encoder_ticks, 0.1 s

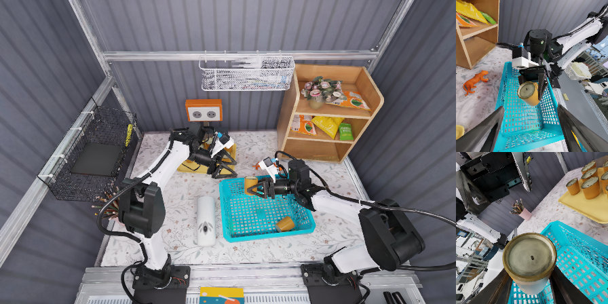R joints 23 85 38 20 -58 23, 267 -28 176, 10 97 -23, 68 -23 -70, 49. L joints -18 105 93 -64 71 49, 306 39 257, -20 -92 -34, -91 5 41, 78. Camera -123 60 873, 63 0 -77, -2 -100 -1
2315,3018,2483,2275,1391,2307,49,1847,3243,3102,1322,2851,2606,78

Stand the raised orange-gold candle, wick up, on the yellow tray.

2298,2984,2456,2366,1333,2248,7,1827,3248,3067,1344,2905,2573,78
